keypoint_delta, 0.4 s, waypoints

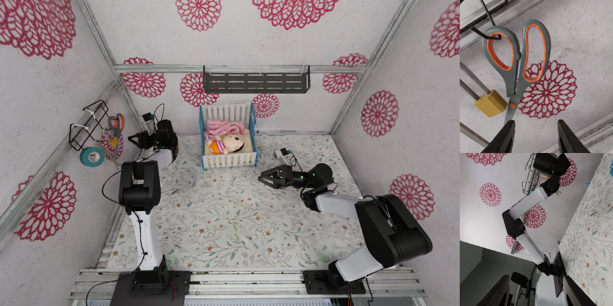R 114 563 355, -100 -8 6, -6 95 31, 57. L -434 579 577, -98 1 19, 18 48 86, 48. Camera 804, -1 77 64, 100 1 0

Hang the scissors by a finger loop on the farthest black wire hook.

R501499501500496496499504499 L522485487501497507499499497
